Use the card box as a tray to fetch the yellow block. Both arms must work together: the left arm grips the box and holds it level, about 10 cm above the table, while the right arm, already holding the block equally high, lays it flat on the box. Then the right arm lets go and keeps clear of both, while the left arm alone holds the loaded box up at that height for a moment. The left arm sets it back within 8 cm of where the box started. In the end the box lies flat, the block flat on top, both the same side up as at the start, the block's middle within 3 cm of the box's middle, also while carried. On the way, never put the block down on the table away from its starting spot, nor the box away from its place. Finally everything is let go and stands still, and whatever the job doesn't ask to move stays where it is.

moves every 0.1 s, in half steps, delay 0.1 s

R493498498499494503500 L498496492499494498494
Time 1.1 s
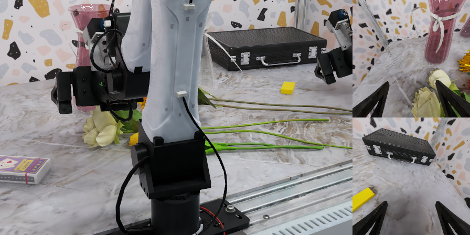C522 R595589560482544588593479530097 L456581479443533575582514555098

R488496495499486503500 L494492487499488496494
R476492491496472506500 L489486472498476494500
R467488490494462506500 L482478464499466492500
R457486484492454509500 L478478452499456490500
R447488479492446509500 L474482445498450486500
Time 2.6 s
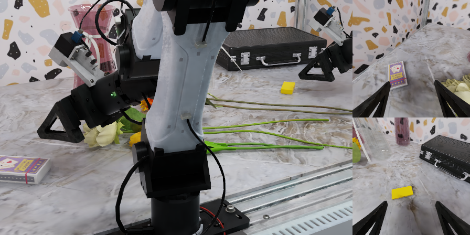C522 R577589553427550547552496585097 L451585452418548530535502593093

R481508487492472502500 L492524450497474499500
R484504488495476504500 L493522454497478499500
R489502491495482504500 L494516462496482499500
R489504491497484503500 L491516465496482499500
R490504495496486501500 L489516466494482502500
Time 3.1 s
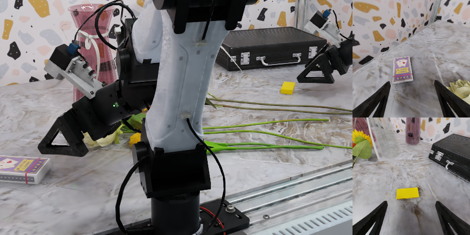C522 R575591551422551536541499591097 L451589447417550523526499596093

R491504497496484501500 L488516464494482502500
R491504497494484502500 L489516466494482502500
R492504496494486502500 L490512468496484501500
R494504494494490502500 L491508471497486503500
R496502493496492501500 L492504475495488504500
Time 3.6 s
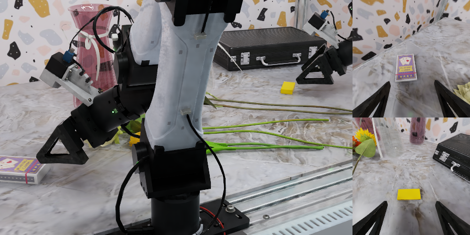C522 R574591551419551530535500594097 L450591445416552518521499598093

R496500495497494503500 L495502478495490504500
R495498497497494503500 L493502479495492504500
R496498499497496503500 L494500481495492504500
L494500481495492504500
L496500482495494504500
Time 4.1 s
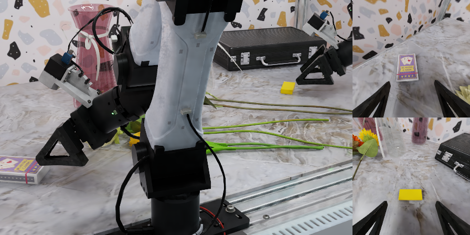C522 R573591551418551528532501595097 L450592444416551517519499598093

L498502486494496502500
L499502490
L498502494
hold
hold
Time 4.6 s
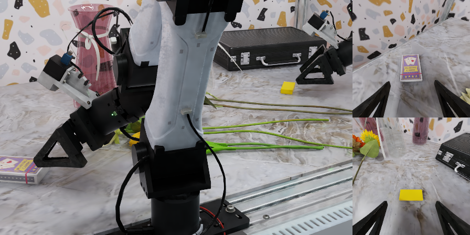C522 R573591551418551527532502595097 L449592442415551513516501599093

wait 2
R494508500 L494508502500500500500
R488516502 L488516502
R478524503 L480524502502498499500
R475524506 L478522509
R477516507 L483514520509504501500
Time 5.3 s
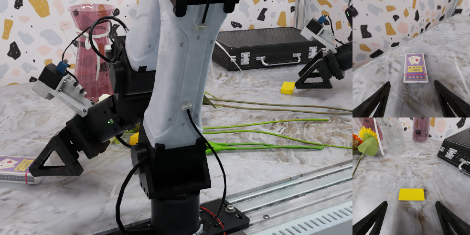C522 R572595550418551525531504595097 L447595439415551509513504599093

R483510512506504500500 L485508526509506501500
R486506515506504500500 L488506527511506501500
R483508514506504500500 L487508523508506499500
R485506513506504500500 L490506522508506499500
R487506511506504498500 L490508522508506499500
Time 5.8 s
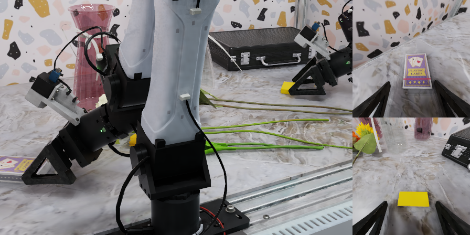C522 R569598551418551524530504595097 L444598439414550508511504599093

R487506513506504498500 L490508522508508499500
R489504512504504499500 L492508521506506498500
R491504511504504499500 L494504521506508498500
R492504509504504501500 L495500523508508499500
R492502509504504501500 L497498522508506499500
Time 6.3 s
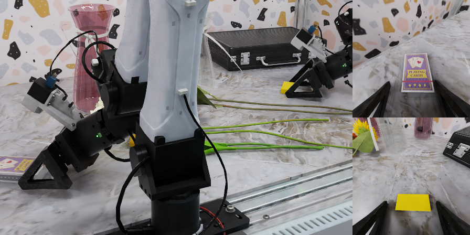C522 R567600551418551524530503595097 L443600440414550508512504599093

R494500506504504499500 L500500519506506498500
R496500506 L501502516506506498500
R495500504 L502500518506506498500
R497500503 L501500515504506499500
R497500503 L501500510
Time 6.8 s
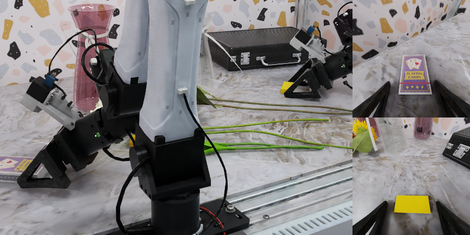C522 R567600552418551525530502595097 L442600441414550510513502599093

L500500506
hold
hold
hold
hold
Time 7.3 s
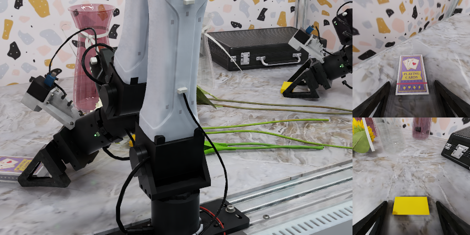C522 R567600553418551527532501595097 L442600442415550512515501599093

hold
R501500497500500500460 L499500498500498500460
R501500497500500500460 L500500500500498500460
R501500497500500500472 L500500500500498500477
R501500497500500500490 L500500500500500500491
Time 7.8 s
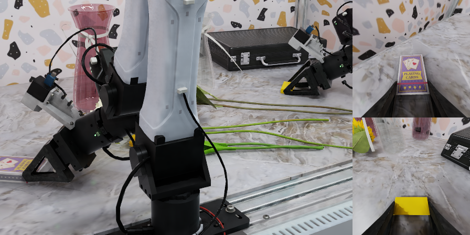C522 R566600553418551527532501595060 L442600442415550512515501599060

R501500497500500500491 L500500500500500500491
R501500497500500500491 L500500500500500500491
R496488493500496500490 L502490499500506500490
R489474487500492500490 L503480501500514500490
R477452474498484501490 L505466503500528500490
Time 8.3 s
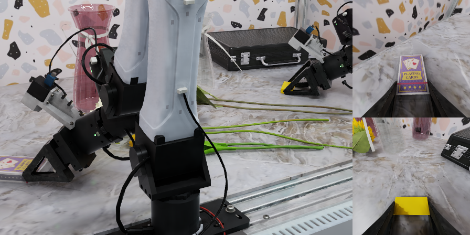C522 R566600552418551527532501595060 L442600442415551513516501599060

R464432466500476500490 L506454506500538500490
R453422458501472502490 L511454509498546501490
R447424452501468502490 L516462516494550500490
R457444453496474501490 L519480515491546499490
R457450451496474499490 L524486515489548497490
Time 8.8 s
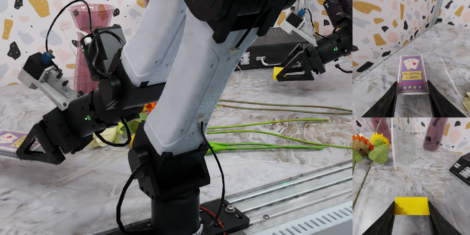C522 R559589546416551517520499598060 L442590442418548531534497594060

R454450448496472499490 L526484515491550497490
R455448453498474501490 L524482515495546497490
R452444450499474503490 L527476519497548499490
R451446446499474503490 L531470524498552501490
R457450451499476503490 L525464526501546502490
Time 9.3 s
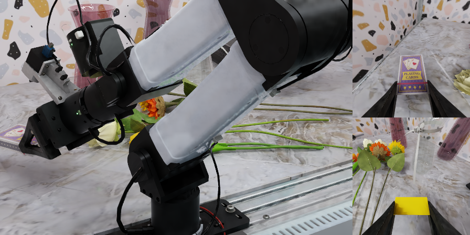C522 R550582537415552504505501600060 L445588442429552547554500584060

R452446450499476503490 L526452529504548505490
R449446447499474503490 L529444531506552504490
R453448452499476504490 L525446526506548506490
R452448448499476504490 L530440526509550508490
R451452446499476503490 L536440528509554508490
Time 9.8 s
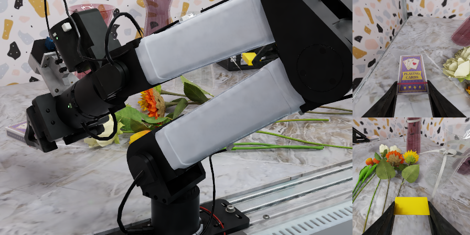C522 R539575527415552491491501600060 L449585442442555560571499570060

R454454450499476503490 L536442526509550508490
R451454446499476503490 L540438525509552510490
R451462445498476501490 L544438526509554510490
R456470449496478499490 L540442525509550510490
R451474446496476499490 L545440528509552510490
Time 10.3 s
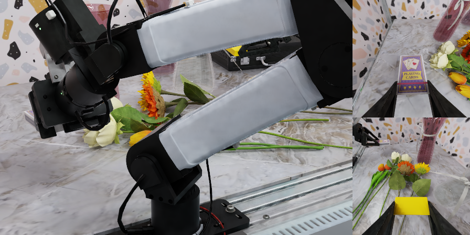C522 R529568517416551480477500597060 L454579443458555572585497552060

R451480446495476497490 L549442528509554510490
R456482449496478499490 L546448525509548508490
R452480444497474499490 L550450530511550507490
R450480443497474499490 L555452533511552507490
R454480448497476499490 L550456532511546507490
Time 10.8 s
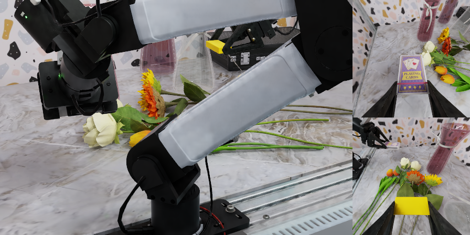C522 R519564507420551469464500593060 L460574446477555580596497529060

R454484441496474499490 L554458537513548508490
R453486440495474497490 L561462545513550506490
R456488447495476497490 L556464543513546506490
R454492441495474497490 L557470547514546506490
R453496440495472497490 L560474550514546506490
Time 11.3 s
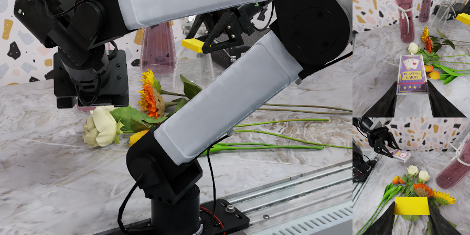C522 R508561496425551458451500587060 L469573451498555583600496505060

R459500446496476499490 L555474547514542506490
R457506440495474497490 L555476552517542507490
R459512438495472497490 L551478555519542506490
R457508447497474499490 L549480554519540506490
R466514448497476497490 L540480546518532505490
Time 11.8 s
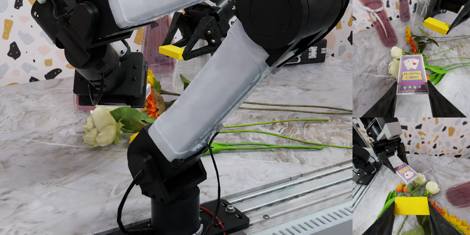C522 R498562485432551448439500579060 L479575459519556581598494481060

R475516456495478497490 L531476536519524506490
R478514463496480499490 L525474532518520505490
R481514468496482499490 L523478526516518503490
R487510473495484497490 L521482520513516500490
R488506476496486499490 L518480517513514500490
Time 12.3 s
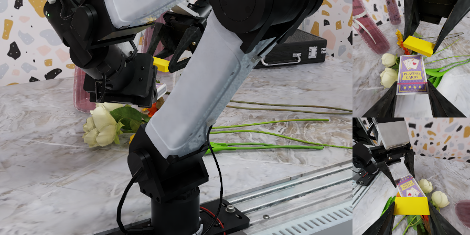C522 R491566478438552441431500573060 L484576464527555579595497470060

R491504478496486499490 L513478515515510499490
R493506479496488499490 L513474513515510501490
R493508479495488497490 L512474511515510501490
R493510479495488497490 L513476508513510500490
R494506483495488497490 L513476508513510500490
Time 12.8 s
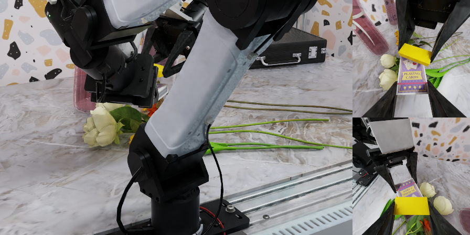C522 R489567475440552439428500570060 L484576464528555579595497469060

R499504485495490497490 L511478509513508500490
R503502491495492497490 L509480508511506501490
R504500492496494499490 L506486504507504502490
R504500492496494499490 L503494501
R503500491496494499490
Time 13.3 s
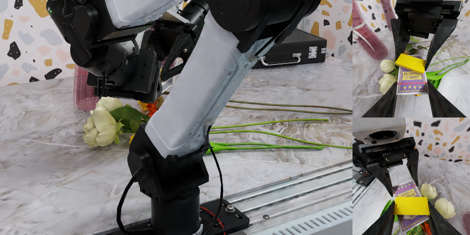C522 R488568474442552437427500568060 L486573466531550581594499465060

R502500493496494499490
R503500495
hold
hold
hold
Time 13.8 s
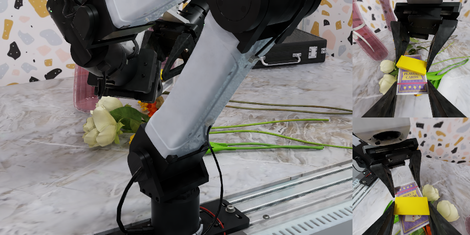C522 R489568473444551435425502566060 L486573466531550581594499465059

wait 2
R499504503
R499508503
R498510501
R499512503
R499512503
R499512503
R498510501500502500525
R498510501500502500524
R501510502500502500517
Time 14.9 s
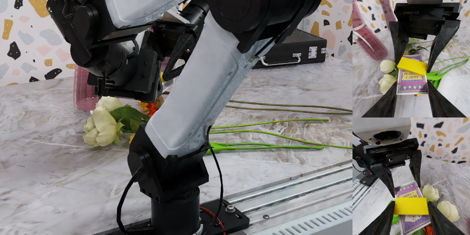C522 R488568473444551435425502566073 L486573466531550581594499465059

R501510502
R501504502
hold
R501490504
R504480505
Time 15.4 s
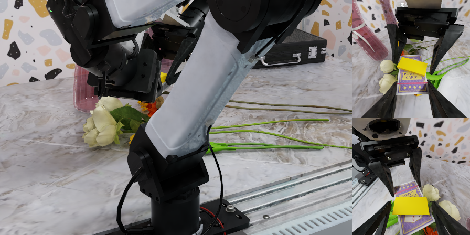C522 R488569473444550435425501566081 L486573466531550581594499465059

R510458511
R516438518
R526418529
R536410541
R545416547
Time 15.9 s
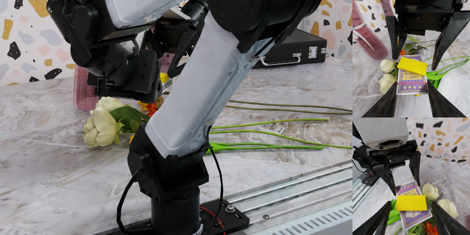C522 R490566475445552435425504566081 L486574466531550581594499465059

R546418538502498506500
R542422524502496508500
R537428515502494508500
R528434508502494508500
R526438508501496510500
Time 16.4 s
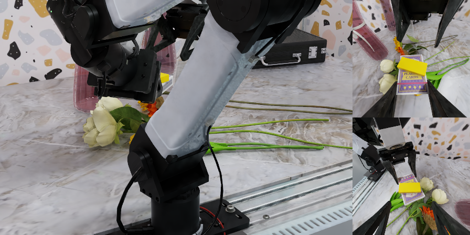C522 R495561483445553435426506567081 L486574466531550581594499465059

R524442509501496510500
R525444511501496508500
R527446512502498508500
R527444512502498508500
R522444510503498510500
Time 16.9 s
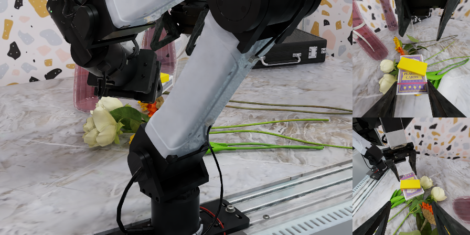C522 R497560485445553435426506567081 L486574466531550581594499465059

R520444504501496510500
R516446499501496510500
R514446498501496510500
R512446498503498510500
R512446498503498510500
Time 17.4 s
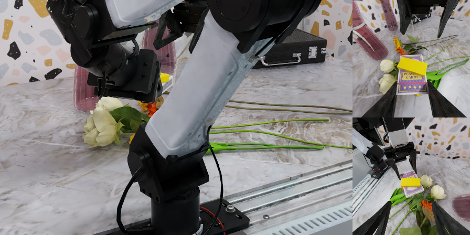C522 R499559486446552434425506566081 L486574466531550581594499465059

R508450499503498510500
R506464500500500506500
R502488499
R502508499
R500516500
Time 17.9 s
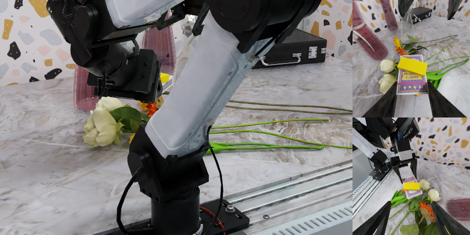C522 R500551486443550435425500566081 L486574466531550581594499465059

R500516500
R500516500
R500514500
R500514500
R498512501
R498512501
R498510501
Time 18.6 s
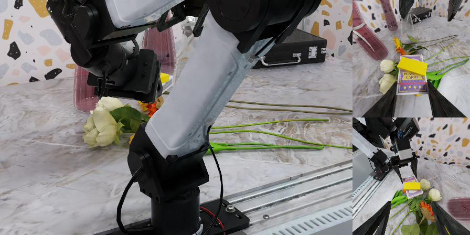C522 R500551486444550434425501566081 L486574466531550581594499465059

R498510501
R498506501
R496506501
R498506501
R498506501
R498506501
R496504501
R498504501
hold
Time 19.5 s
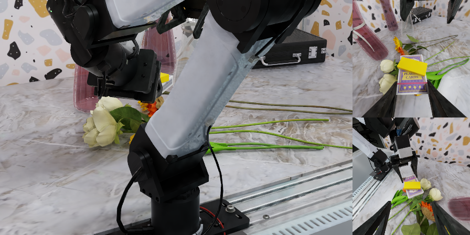C522 R500552486444551434425503566081 L486573466531550581594499465059

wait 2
L485498492500494500490
L468496485500488500490
L445496474500478500490
L431494463502472499490
L448494469502480499490
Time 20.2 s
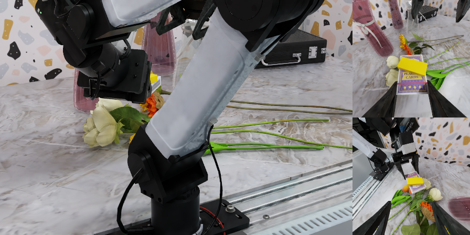C522 R500553486444551434425503566081 L479573463523551583596499474059

L451496465504480499490
L450498464506480498490
L440502458505476496490
L440510456503474497490
L442518458505474496490
